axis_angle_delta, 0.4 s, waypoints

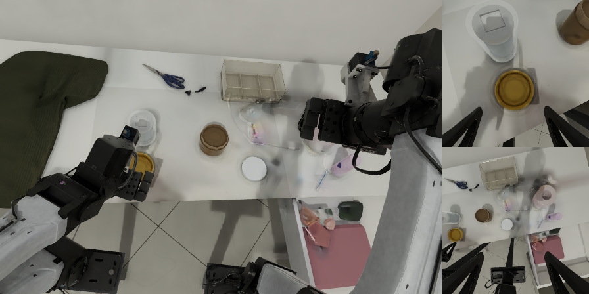R 271 -251 311, 44 -1 -90, -3 -100 -1, 95. L 222 127 60, 55 -12 -82, -21 -98 0, 95. Camera -5 -5 699, 46 -12 -88, 10 -98 18

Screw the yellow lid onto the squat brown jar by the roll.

left position: 3.3 -1.0 -4.1; rotation: -0.72 0.06 -0.69 0.4
